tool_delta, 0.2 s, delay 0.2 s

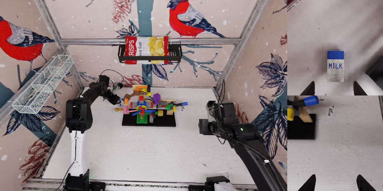R 293 588 359, 2 80 60, 100 0 -4, 59. L -210 739 673, 35 87 36, 70 1 -71, 56. Camera 802, -1 72 70, 100 2 0

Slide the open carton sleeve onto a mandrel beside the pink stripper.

R500500500500500500501 L500501506499500500501
